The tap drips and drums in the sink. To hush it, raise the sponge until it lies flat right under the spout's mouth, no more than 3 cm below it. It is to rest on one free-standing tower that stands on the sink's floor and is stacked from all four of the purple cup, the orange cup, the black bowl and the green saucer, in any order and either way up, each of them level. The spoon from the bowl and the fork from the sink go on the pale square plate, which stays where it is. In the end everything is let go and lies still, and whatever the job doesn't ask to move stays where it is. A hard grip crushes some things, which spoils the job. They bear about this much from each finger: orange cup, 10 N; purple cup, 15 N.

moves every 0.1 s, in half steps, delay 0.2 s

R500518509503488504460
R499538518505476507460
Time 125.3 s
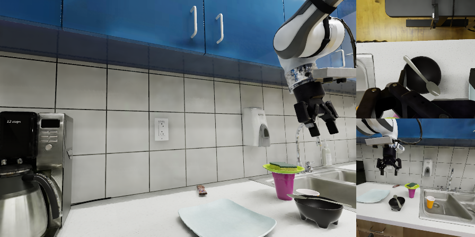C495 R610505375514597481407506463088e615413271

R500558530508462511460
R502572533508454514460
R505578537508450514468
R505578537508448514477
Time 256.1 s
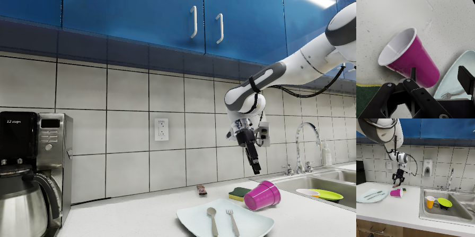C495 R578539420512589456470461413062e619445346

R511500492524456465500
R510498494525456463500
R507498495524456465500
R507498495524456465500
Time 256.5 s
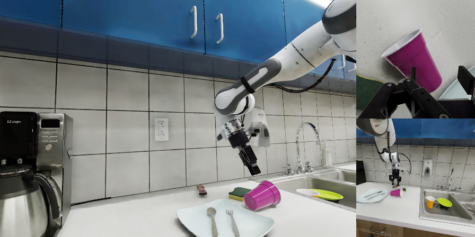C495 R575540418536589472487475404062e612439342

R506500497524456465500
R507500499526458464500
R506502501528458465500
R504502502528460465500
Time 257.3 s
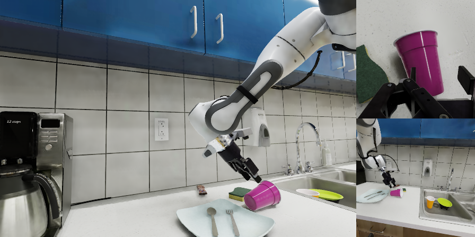C495 R572545415565576509524491403062e603434336

R505492512522476480500e473482474
R500494509522474480500
R495494509523472479500
R495490509521476482500
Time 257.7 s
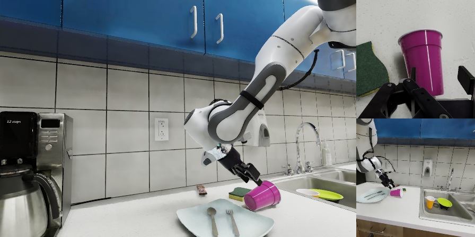C495 R571547414570568523537494407062e600433335

R499488511517484489500
R502484513515492494500
R506482517513496498500
R506482519512498500500
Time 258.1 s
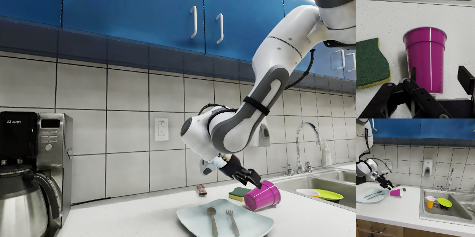C495 R570548413572561533545495411062e597432333

R502482517512500500500
R500486512509500500500
R499490506
R498496504
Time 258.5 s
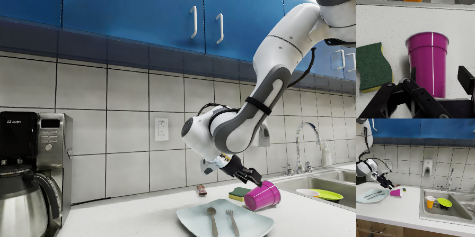C495 R571546414572560536546498411062e597431333

hold
hold
hold
hold
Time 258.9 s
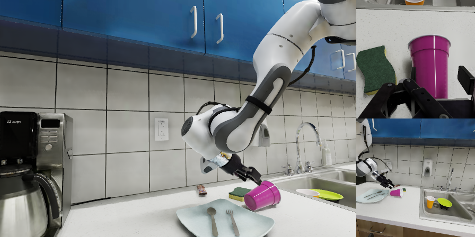C495 R571545415572559537546500411062e597431332

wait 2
R505524503
R512546507500504500500
R514570508
R510584508
R502574505
R495564504
R492552507
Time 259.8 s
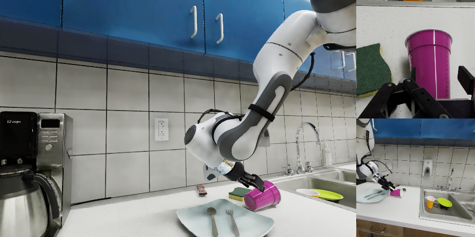C495 R574553415572558537545500411062e597434335

R489536508
R490536510
R489534512
R491534511
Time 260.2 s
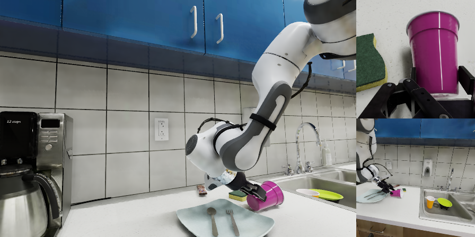C495 R574560415572558537545500411062e596437339

R491530511
R491534509
R492540507
R493546505
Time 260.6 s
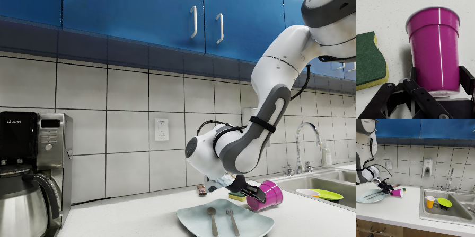C495 R574560415572558538546501411062e596438340

R491552504496504503500
R492554502496504503500
R492552502494506503500
R492552502494506503500
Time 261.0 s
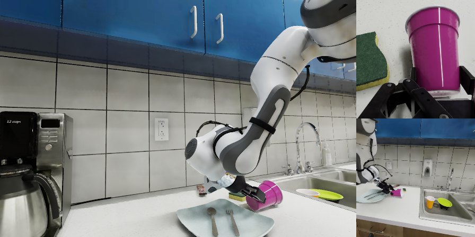C495 R574561416573557539546501411062e595439340

R492552502494506503500
R493552501494506503500
R493552501493504505500
R493552501493504505500
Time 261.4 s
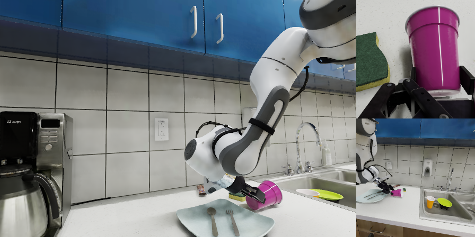C495 R574561416573556538546501411062e595439340

R494550499493504505500
R494550499493504505500
R494528499493504505500
R496504500493504505500
R498470499494506506500
R500438500494506506500
R522420510502514513500
R543412521508518518500
R566430529514524524500
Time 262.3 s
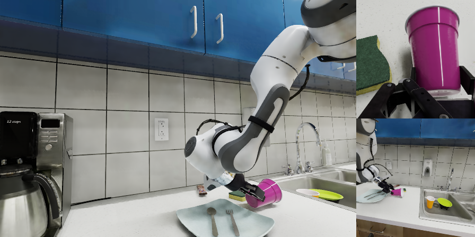C495 R574558417573557538544503410062e596437339

R583450532517530528500
R562474516513524521500
R560482515514526524500
R559484517518528526500
